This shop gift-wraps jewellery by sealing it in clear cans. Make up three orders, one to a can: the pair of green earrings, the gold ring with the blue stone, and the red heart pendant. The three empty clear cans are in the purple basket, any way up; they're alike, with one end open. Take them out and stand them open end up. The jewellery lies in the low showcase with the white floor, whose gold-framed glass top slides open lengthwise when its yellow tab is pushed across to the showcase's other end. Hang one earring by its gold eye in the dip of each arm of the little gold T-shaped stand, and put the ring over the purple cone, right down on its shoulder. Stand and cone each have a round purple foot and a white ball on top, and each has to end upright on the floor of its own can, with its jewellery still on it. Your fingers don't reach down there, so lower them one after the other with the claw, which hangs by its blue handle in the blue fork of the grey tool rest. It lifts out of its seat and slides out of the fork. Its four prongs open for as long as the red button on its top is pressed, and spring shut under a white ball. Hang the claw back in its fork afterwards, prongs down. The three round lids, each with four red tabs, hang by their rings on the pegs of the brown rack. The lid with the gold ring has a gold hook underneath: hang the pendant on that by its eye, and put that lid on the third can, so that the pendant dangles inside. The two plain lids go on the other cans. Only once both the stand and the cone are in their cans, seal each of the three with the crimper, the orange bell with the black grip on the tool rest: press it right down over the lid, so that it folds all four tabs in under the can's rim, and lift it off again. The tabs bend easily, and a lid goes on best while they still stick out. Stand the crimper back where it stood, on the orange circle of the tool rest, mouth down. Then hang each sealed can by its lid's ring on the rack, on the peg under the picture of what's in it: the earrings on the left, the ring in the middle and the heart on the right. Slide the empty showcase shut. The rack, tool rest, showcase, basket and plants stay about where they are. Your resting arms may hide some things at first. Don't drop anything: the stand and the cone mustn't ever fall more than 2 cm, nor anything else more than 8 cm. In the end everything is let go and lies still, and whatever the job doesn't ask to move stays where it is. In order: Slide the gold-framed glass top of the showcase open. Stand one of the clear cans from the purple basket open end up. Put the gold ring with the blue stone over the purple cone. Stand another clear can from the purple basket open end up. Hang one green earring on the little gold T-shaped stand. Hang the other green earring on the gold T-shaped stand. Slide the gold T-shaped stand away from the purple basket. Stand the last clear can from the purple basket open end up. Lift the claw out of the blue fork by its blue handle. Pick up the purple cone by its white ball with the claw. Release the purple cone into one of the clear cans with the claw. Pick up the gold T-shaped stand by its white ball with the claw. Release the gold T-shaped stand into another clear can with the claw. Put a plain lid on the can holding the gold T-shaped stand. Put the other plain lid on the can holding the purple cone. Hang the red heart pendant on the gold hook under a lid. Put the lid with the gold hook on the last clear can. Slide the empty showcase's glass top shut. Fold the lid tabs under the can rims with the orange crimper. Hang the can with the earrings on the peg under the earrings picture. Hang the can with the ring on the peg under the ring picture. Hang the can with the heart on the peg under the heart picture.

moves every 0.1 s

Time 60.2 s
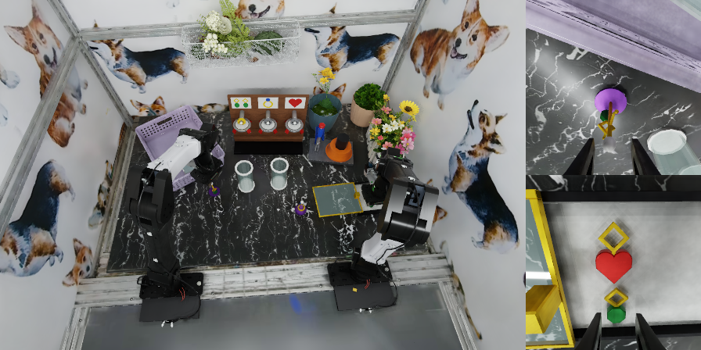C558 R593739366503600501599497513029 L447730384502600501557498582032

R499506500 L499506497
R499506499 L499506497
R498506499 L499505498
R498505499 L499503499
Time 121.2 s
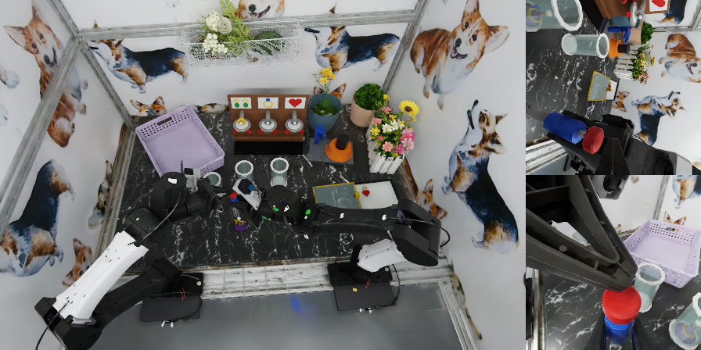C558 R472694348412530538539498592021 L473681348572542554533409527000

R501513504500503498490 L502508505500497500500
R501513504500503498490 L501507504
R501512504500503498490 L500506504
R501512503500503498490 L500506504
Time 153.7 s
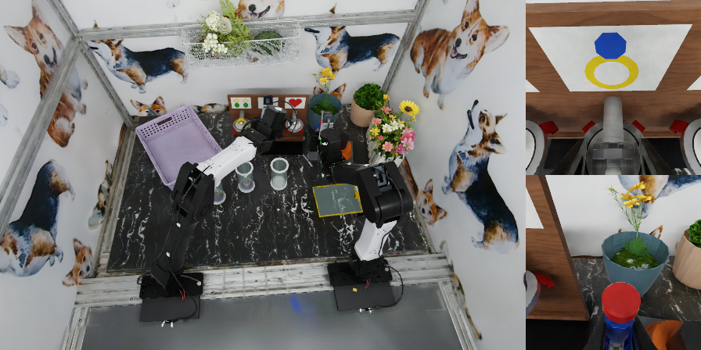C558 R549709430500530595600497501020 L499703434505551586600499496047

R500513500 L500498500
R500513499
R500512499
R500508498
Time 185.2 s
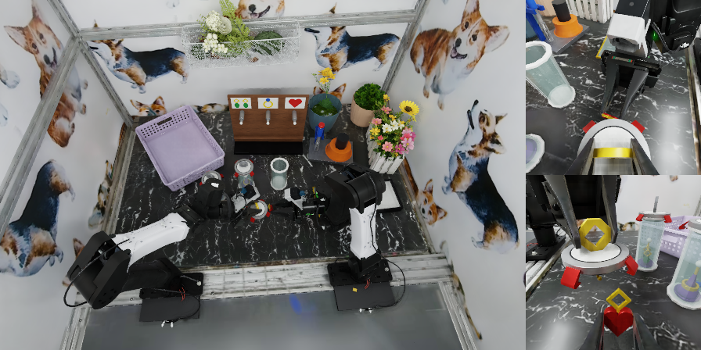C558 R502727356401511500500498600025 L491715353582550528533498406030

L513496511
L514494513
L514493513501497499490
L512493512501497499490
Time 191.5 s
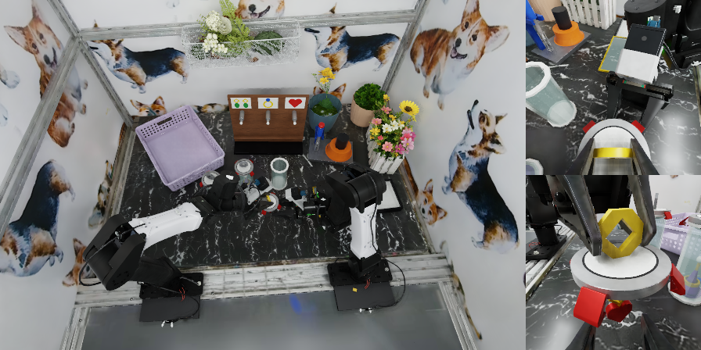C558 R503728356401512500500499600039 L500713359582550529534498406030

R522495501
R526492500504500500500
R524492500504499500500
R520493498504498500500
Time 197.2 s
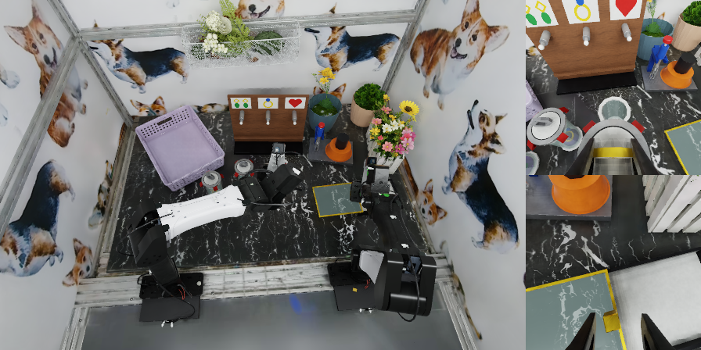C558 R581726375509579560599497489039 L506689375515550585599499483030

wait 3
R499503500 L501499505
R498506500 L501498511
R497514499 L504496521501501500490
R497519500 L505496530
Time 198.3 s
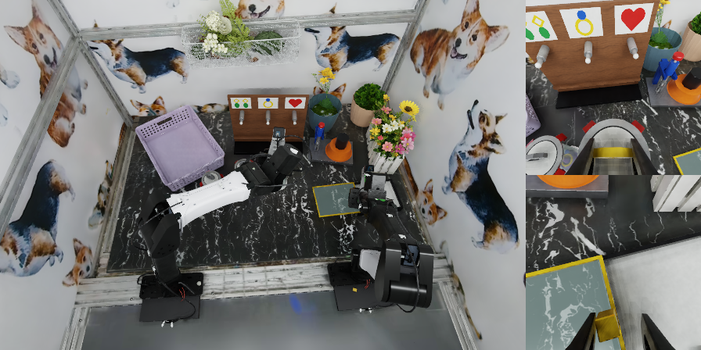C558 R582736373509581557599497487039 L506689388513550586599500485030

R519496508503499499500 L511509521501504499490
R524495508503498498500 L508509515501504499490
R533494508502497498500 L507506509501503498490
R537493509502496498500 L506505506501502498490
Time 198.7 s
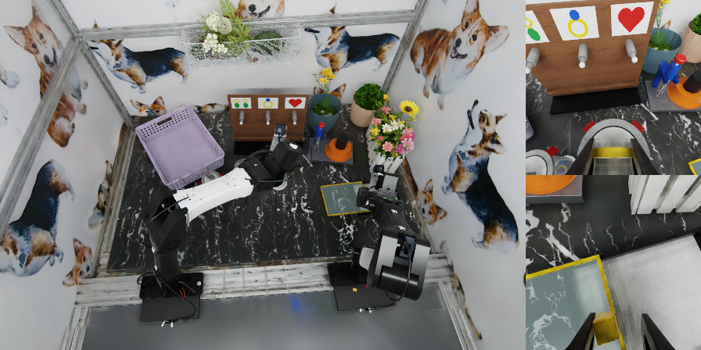C558 R591737374511581558599499484039 L508691393515549586599499484030

R541492510502495498500 L504512504
R542492511502494497500 L503518503
R542492511502493497500 L502526502
R542491511502492497500 L501531502
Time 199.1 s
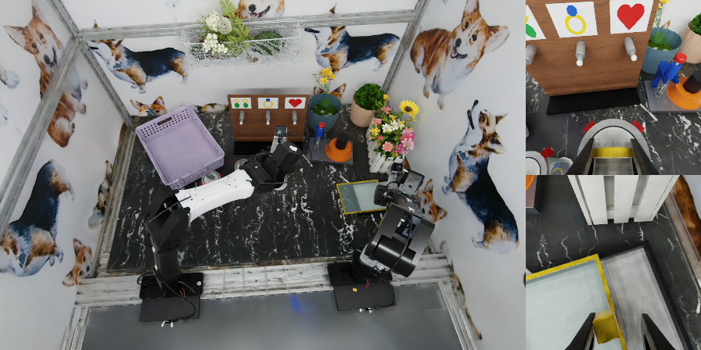C558 R607737375512581557598499482039 L509694394515549586599498484030

R539492511502492497500 L501530502501502499490
R535492510503493497500 L501528502502502497490
R525492509503493498500 L501521502503502496490
R518492509502494498500 L502514502504502495490
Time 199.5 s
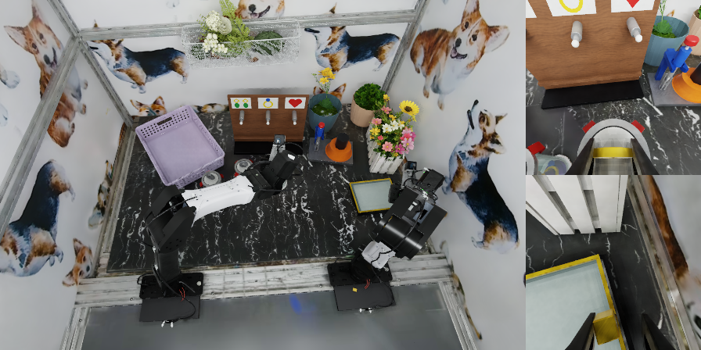C558 R618737377511581558599498484039 L508703393515548586599498484030

R511492508502495498500 L503506503504502495490
R507492507502496499500 L503503502503502496490
R505493506502497499500 L502501502502502497490
R505492506502497499500 L501502501
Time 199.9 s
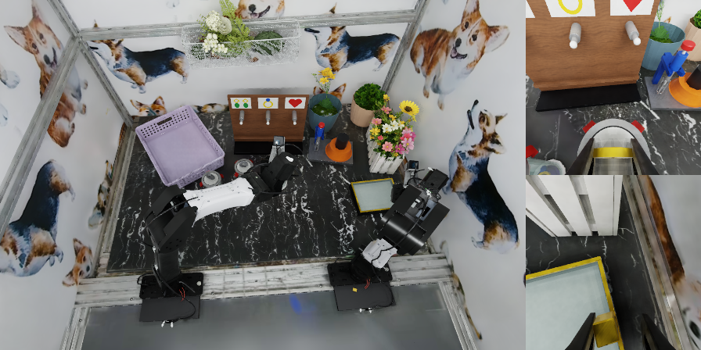C558 R619737377510580559599498487039 L509703394517545587598495483030

R505492505 L500504501
R505492505 L499504500
R505493505 L499503500
R505493505
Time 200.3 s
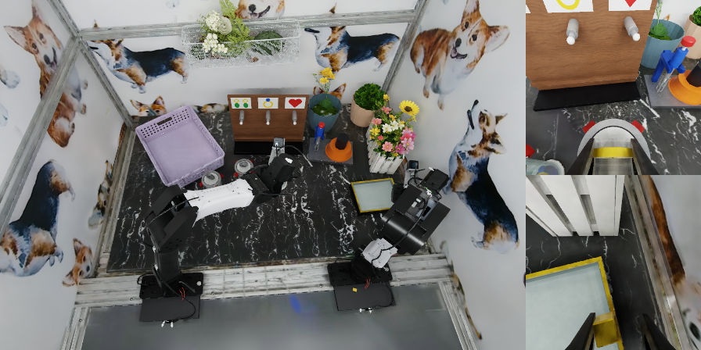C558 R619736378509580559599498488039 L509705394518546587598495482030

R505493505 L500498501
R505493505 L500497501
R505494504 L499498500
R504496502 L499498500
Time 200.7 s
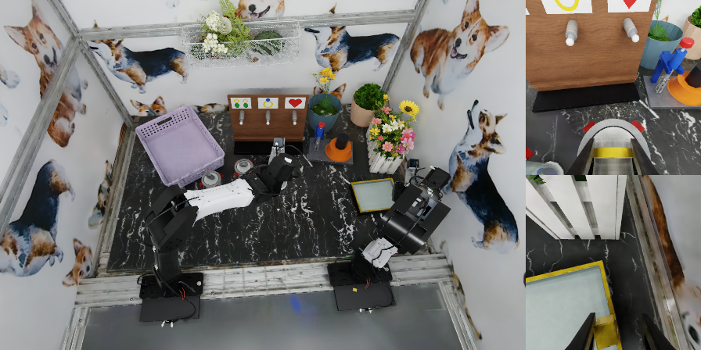C558 R619735378508580559599499489039 L509704394519545587598494482030

R504497502
R504498501 L499498500
R504498501 L499498500
R504498501
R504498501 L499498500
R504498501 L500498499
R504498501
R504498501
R503498501
R503498502
R502498502
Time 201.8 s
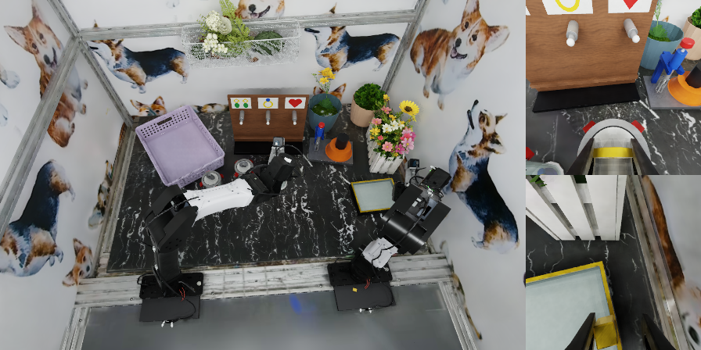C558 R619735378507580560599499489039 L509704394519545587598494482030

R502498502
R502498502
R502498502
R502498502
R502498502
R502498501
R502498501
R501496502 L500502500
R499493502 L501503500500499501490
R498483502 L501507501
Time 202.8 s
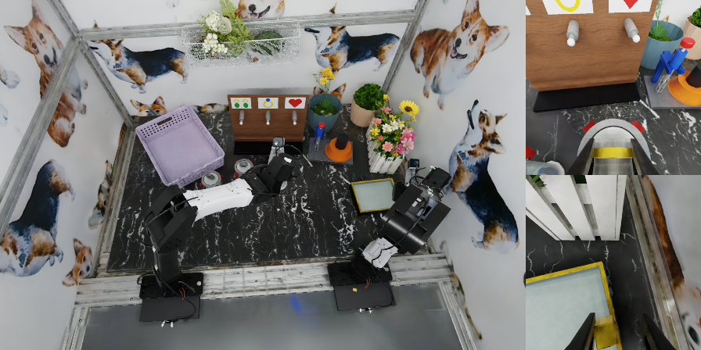C558 R619735379508580560599498490040 L508704394519545587598495482030

R497472502 L501511501499499502490
R488465498 L500514502498499503490
R478465492 L501517502498499504490
R452482479498499503500 L501521502498499504490
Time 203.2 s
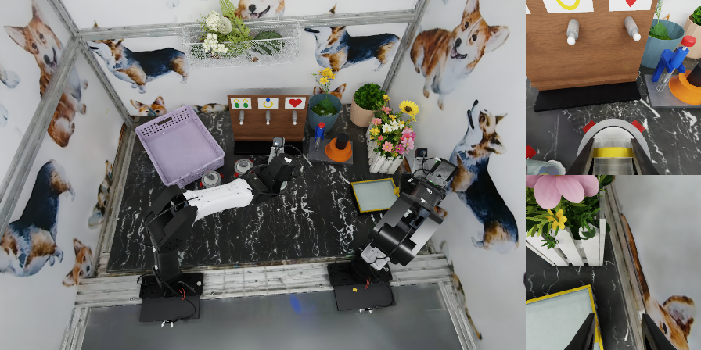C558 R623718382520571567598485486040 L508704394519546587598495482030

R426510466493497510500 L502524502498499505490
R411531460490495514509 L502525503497499505490
R411538459490496515509 L502525503497499505490
R420536475492496514514 L502520503498499504490
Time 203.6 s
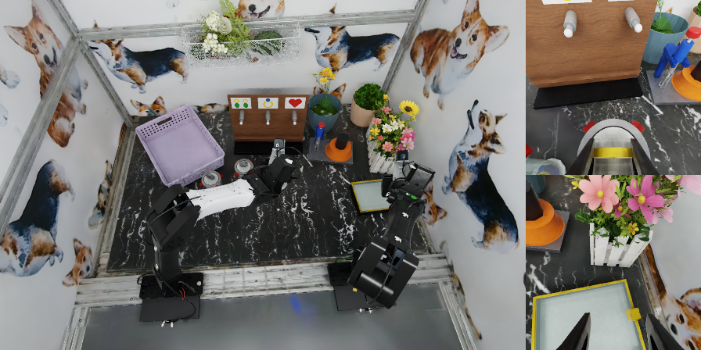C558 R603713377519564574598482491050 L508707394518547586598497482030

R428534490494496513509 L502516502499500503490
R444532516495498513513 L502514503
R458530535497499512509 L502514503
R470526550497501510507 L502514502
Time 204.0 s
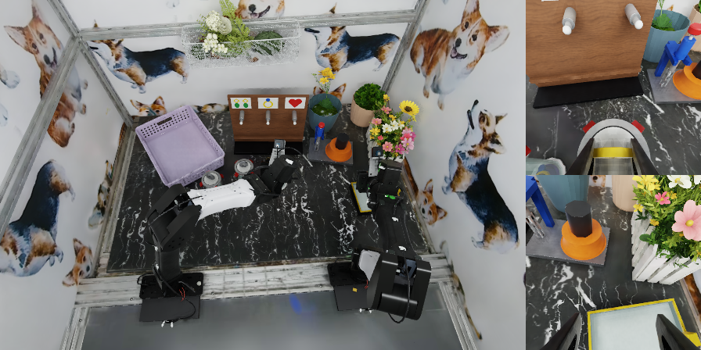C558 R585716387510562578599488497065 L508708394517548586598497482030

R474517559500501509500 L503513502
R473504565503500507500 L501509501
R471498566505499507500 L500504501
R473505549501499506500 L500502500
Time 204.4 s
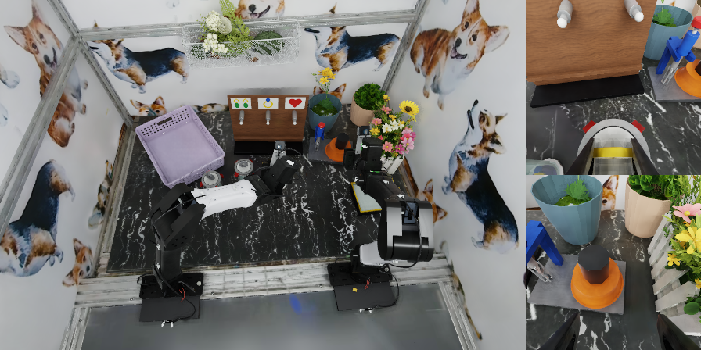C558 R578713411507554584600493497067 L509710394517548586598498482030

R477513531497499506500 L500502500
R484520508493499505500 L500502500
R488525495490499504500 L500502500
R489529487488498503500 L500502500
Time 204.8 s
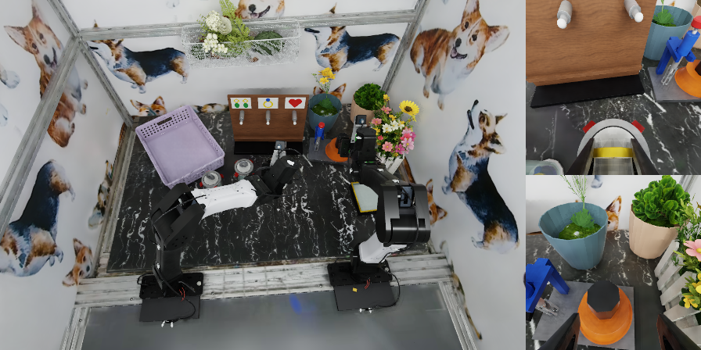C558 R576710419507548587600495494067 L509710395517548586598498482030

R488531486487497503500 L500502499
R487532485486497503500 L500502500
R487532485486496503500 L499502500
R489532485486497502500 L499502500
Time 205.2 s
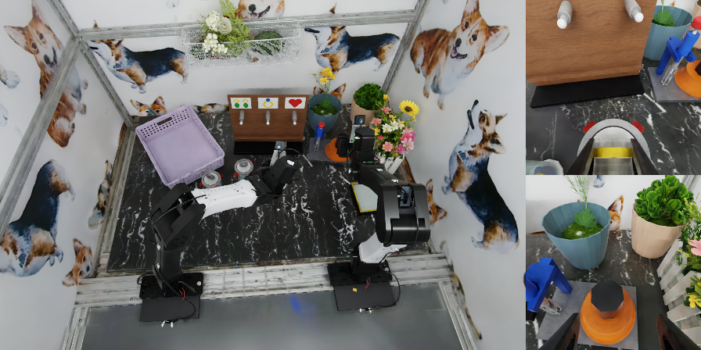C558 R575711419506549587600496495067 L509710395517548586598498482030

R493530486487498502500 L500502499
R496525487489498501500 L500502499
R498520488491499501500 L500502499
R498515491493499501500 L499502500
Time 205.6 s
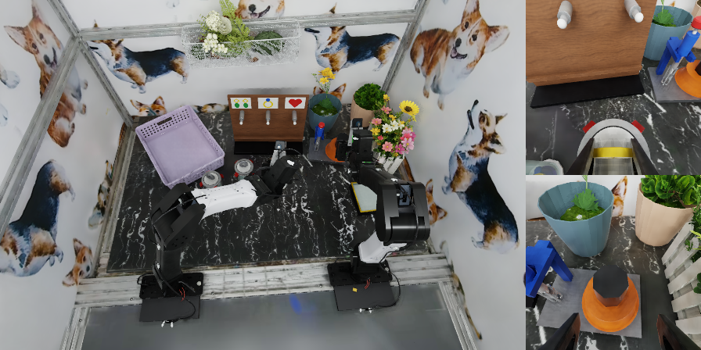C558 R574716417505556583600496496067 L509710395517548586598498482030

R499510493496499500500 L499502500
R499505497 L499502500
L500502499
R500498501 L500502499
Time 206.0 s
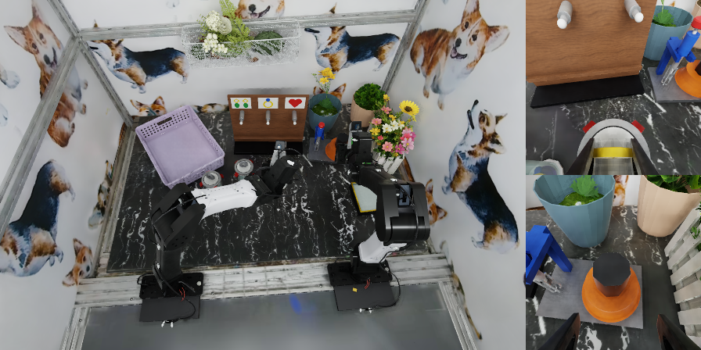C558 R574718415504559581600497497067 L509710395517548586598498482030

R500497501 L500502499
R500497501
R500497501
R501497501
R500497501
R500497501
R500497501
R500497501
R500497501 L500502500499500500518
R500498501 L500502500499500500518
R500498501 L500501500499500500514
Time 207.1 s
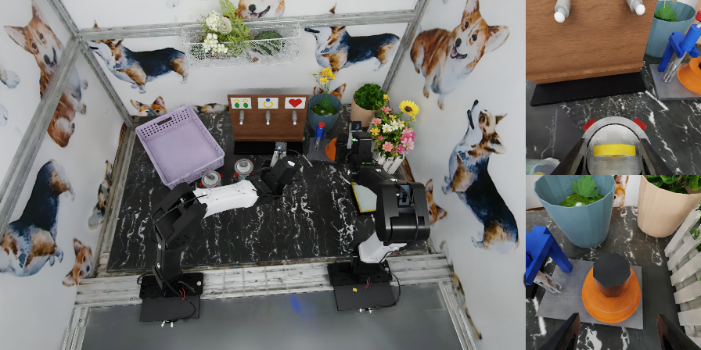C558 R574718416504559581600497497067 L509712395516549586598500482047

R500498501 L500495499
L501495499
L501495499
R500501504 L501494496
R499504508 L501492493
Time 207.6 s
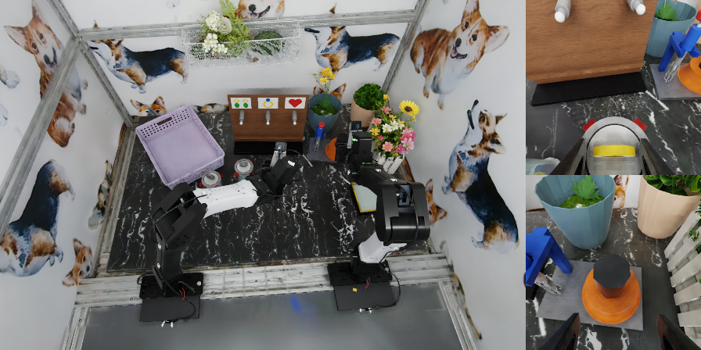C558 R574718416504558581600496497067 L509712394516549586598500482047

R499509516 L498486485
R498515524 L495479478
R499514529 L489469473
R499509531 L482460474
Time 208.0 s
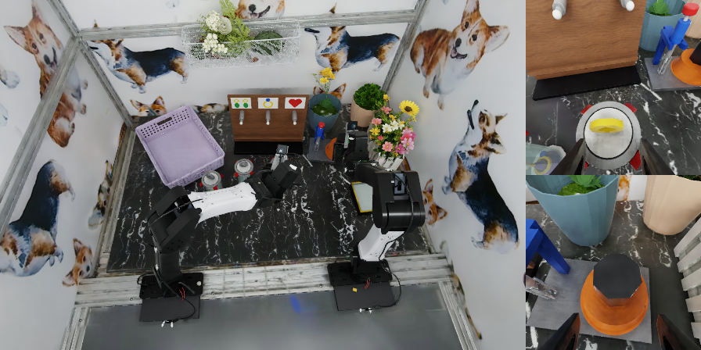C558 R573724421503560580600497498067 L509709388518551584598501479047

R500506530503500501500 L462458489500497498500
R501505529503501500500 L446461502499497499500
R502504523 L429469510496498501500
R502503518 L421475512495501502500
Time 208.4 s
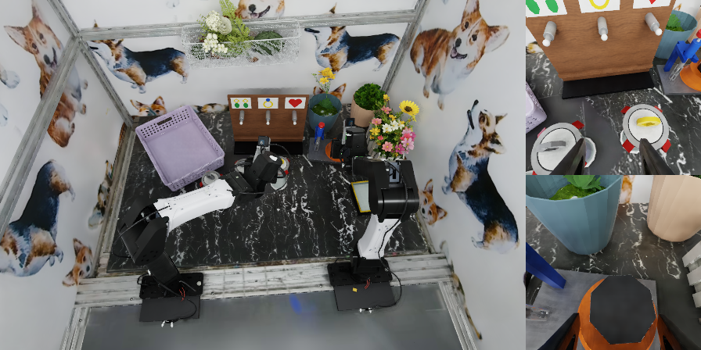C558 R572727427503559580600497498067 L492697388515553583599499483047

R502500512 L421479504495504502500
R502499509 L425482496495507501500
R502498507 L429485486496509500500
R502499507 L431487479497511500500
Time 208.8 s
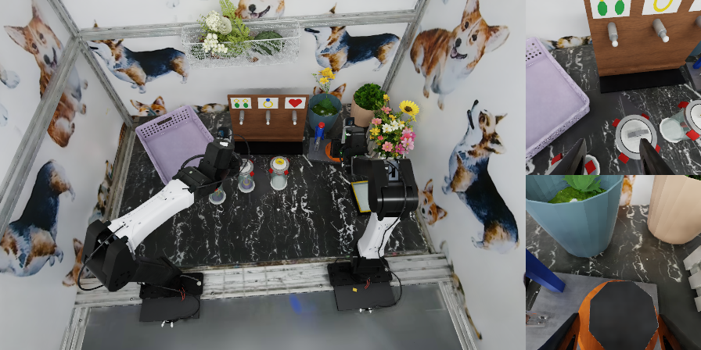C558 R572727428503559581600497498067 L464691387515558580599498484047

R502499507 L436491468498512500500
R502499507 L440493462500513500500
R501500505 L448498454502514499500
R501501502 L454502449503515499500
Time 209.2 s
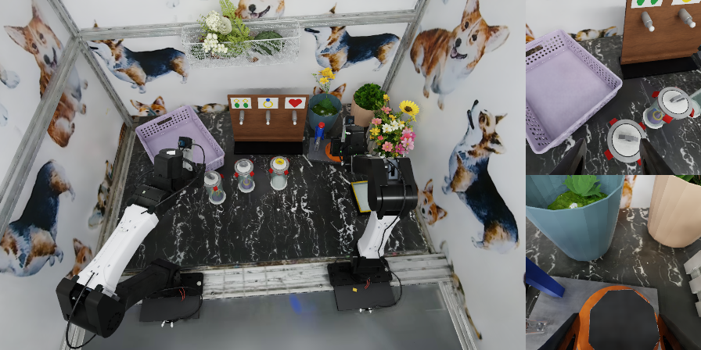C558 R572727430503558581600497498067 L440689375519558580598496480047

L467507447505515500500
L478509448507516500500
L491510459507515500500
L498508470506513500500
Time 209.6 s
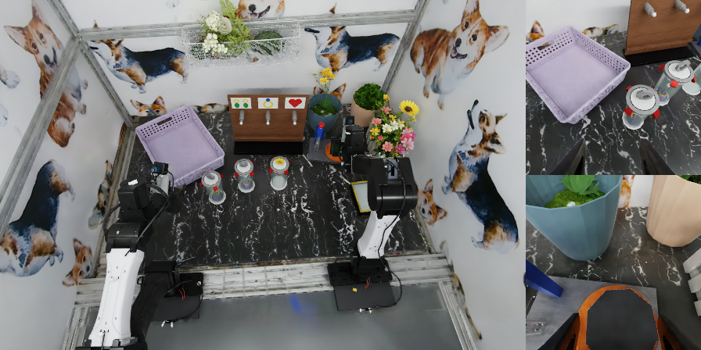C558 R573727430504558581600496498067 L429690359524552582596497474047

L507503484504512501500
L508502492503509501500
L508498498504507500500
L505497500504504500500
